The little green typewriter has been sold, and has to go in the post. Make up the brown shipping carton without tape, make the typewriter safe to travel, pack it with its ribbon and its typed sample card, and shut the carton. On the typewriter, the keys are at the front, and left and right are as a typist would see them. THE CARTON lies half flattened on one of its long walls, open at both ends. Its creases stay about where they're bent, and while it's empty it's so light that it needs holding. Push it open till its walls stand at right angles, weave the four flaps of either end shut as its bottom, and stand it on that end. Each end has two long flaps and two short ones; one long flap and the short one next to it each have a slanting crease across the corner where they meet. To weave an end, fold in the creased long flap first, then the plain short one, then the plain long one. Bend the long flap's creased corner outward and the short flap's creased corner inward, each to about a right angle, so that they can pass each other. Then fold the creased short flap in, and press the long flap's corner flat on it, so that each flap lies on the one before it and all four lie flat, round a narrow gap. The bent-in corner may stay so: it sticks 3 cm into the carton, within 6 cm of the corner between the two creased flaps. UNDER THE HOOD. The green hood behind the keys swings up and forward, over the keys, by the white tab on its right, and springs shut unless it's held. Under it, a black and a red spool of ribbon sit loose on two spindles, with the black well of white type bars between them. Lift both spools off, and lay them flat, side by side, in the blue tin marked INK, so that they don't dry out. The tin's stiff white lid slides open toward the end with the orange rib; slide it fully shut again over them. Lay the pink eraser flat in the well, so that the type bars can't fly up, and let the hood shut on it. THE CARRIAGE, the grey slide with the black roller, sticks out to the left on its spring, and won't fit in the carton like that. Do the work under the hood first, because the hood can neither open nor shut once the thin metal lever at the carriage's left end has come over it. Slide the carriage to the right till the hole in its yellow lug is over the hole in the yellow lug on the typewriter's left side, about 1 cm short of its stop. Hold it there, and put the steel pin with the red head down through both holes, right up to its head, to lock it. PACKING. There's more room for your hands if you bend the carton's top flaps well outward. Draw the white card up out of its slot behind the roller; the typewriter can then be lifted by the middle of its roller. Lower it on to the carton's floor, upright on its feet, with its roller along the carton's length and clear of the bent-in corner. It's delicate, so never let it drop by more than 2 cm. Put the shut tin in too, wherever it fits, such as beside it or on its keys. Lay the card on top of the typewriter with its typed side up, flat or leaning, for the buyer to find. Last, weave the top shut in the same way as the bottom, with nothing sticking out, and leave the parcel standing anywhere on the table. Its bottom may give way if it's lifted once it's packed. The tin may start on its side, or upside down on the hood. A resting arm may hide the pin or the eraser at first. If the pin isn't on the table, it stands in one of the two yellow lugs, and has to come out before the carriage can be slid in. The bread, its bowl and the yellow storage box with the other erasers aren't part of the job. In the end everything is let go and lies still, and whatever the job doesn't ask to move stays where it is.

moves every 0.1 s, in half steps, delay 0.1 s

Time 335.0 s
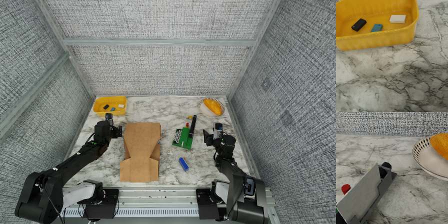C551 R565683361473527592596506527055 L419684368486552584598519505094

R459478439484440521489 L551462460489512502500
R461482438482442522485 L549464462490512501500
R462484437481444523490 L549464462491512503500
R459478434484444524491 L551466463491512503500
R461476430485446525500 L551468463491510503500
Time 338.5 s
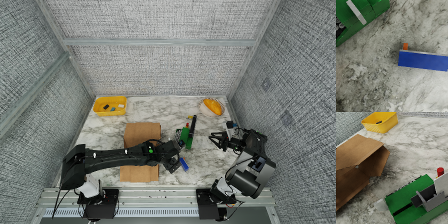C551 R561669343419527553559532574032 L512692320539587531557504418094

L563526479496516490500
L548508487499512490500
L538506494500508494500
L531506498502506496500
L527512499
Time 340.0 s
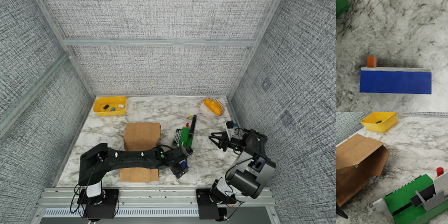C551 R561669343419527553559531574032 L520704318541588525551500414094

L509498497
L509498497
L509498497
L507498499
L506496500
L504496502
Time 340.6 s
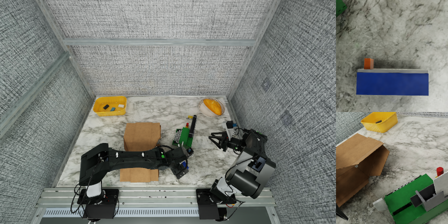C551 R561670343419527553559531574032 L521704317542588525550501413094

L503496500
hold
hold
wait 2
L511506512501500499500
L523514522503498494500
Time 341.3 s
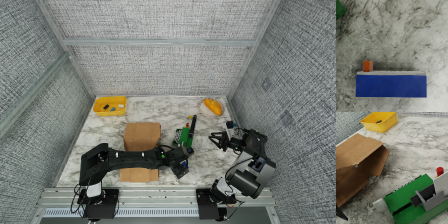C551 R561670343419527553559531574032 L522703318542587525550501413094

L529534528
L526550528501498499500
L518554525
L512550524500498503500
L509526516
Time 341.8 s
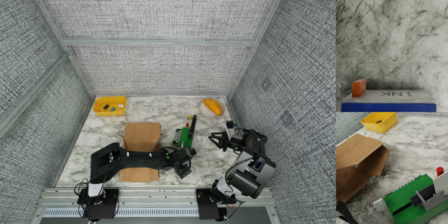C551 R561670343419527553559531574032 L526713320541588525550501413094

L507510507
L505498506
L503494506
L500496506500500497468
L500498506499500499468
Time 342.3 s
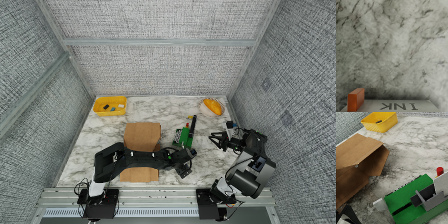C551 R561670343419527553559531574032 L527715321541588525550501413080

L498498504500500500482
L497500503500500500491
L498498504500498500491
L497500503500498500491
L487478501497502503490
L476454498496504504490
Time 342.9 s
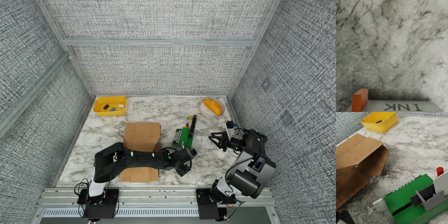C551 R561670343419527553559531574032 L527715321542587525549501413072

R479500489500490500500 L480430497493514493490
R457500480499478499500 L492406494492522477490
R437500474497468500500 L490400495491528467490
R426500471497462500500 L479416492491532467490
R430498470497464500500 L471434489490534471490
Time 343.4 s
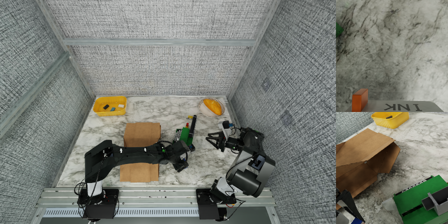C551 R554670341413527541549530582032 L524702323552584516541492409072

R434498471497466503500 L472442488490534471490
R437496471497468503500 L476438487490536469490
R439498473496470501500 L475432485490536466490
R433496475499470501500 L476428484488538464490
R431496480500468500500 L475428482488538464490
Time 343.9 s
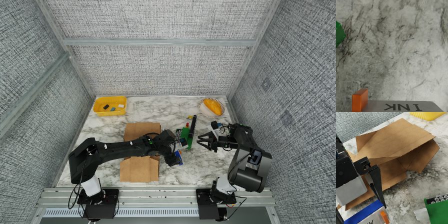C551 R540670337406527520528531591032 L517694325566575501524480405072

R426500477501472501500 L478424482488540464490
R429500477501478501500 L479428481490538466490
R444502479500488503500 L484438477491532473490
R471498489 L482438475491532473490
R491496503494504505500 L481438477491532473490
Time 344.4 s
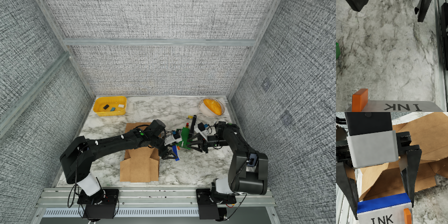C551 R528671332404529504513528595032 L514685327576563485506471404072

R498496507494506505500 L482436481491528473490
R498496504496504507500 L485438487494522476490
R499496501497504506500 L488446487495518480490
R497494500497502506500 L489452488498514483490
R497494500497502506500 L490454493498512486490
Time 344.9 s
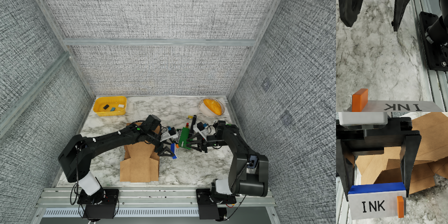C551 R528671333405529505515530594032 L511680328580554476494467406072

R496494498498502507500 L492458494498512486490
R499494499498502507500 L492458494498510486490
R497496497 L492462494496510487490
R499498496 L493470490496508490490
R499500496 L496472487497508491490
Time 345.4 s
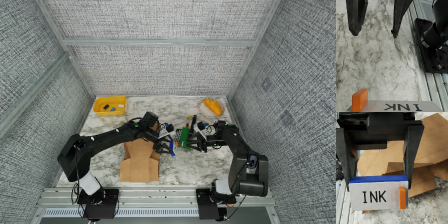C551 R528670333404527506514531594032 L510677330583550475491468406072

L498478486497508494490
L498478486497508494490
L498480486497506494490
L498482486497506494490
L498484489499504496490
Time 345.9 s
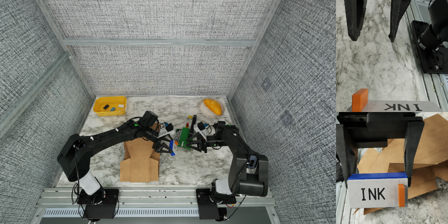C551 R528670333404526506514532594032 L510675329583549473488467406072

L497486491
L499488493
L499490496
L500494497
hold
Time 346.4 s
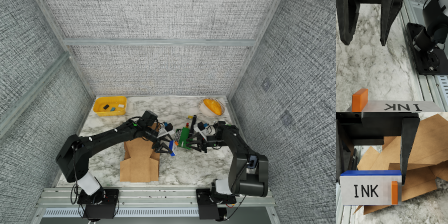C551 R528670333404526506514531594032 L509673328583547472487467406072

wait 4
L500504503
L500504503
hold
hold
hold
R486504526500506497500
R473508550500514497500
R475506549502512496500
R465500541506510497500
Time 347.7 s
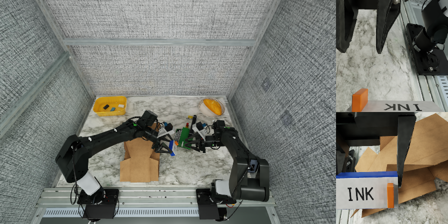C551 R525671334404527508516532593032 L509673328583547472487467406072

R461498531506508497500
R456502517506504497500
R464498515506504497500
R475500518506504497500
R483504514506504497500
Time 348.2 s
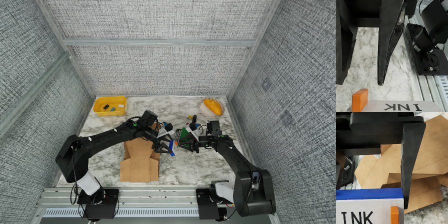C551 R517672334404526507516533593032 L509673328583547472487467406072

R486504508506502497500
R487504507507502496500
R486502505509500497500
R487504504509500497500
R491500511507502499500
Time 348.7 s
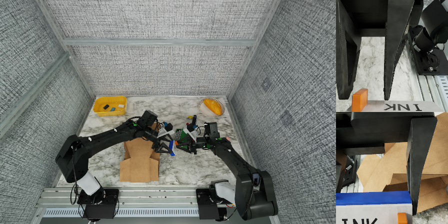C551 R515673332404527505514534593032 L509673328583547472487467406072

R497496517507504499500
R497494520507504499500
R498494518507504499500
R498494518507502499468
R498496518509502497468
